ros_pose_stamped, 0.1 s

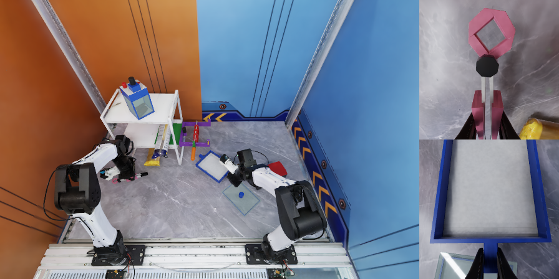R 331 -161 57, 39 40 -83, 75 -66 3, 14. L 332 326 54, 0 0 -100, 96 28 0, 24. Camera -125 -63 879, 64 0 -76, -1 -100 -1
right_pose: {position: {x: 0.3307, y: -0.1615, z: 0.0569}, orientation: {x: -0.871, y: -0.396, z: -0.271, w: 0.105}}
right_gripper: {position: 0.0139}
left_pose: {position: {x: 0.3319, y: 0.3264, z: 0.0540}, orientation: {x: 0.600, y: 0.800, z: 0.000, w: 0.002}}
left_gripper: {position: 0.0236}

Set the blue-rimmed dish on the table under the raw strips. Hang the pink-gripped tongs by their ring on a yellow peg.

right_pose: {position: {x: 0.3638, y: -0.1553, z: 0.0568}, orientation: {x: -0.844, y: -0.427, z: -0.288, w: 0.150}}
right_gripper: {position: 0.0000}
left_gripper: {position: 0.0000}
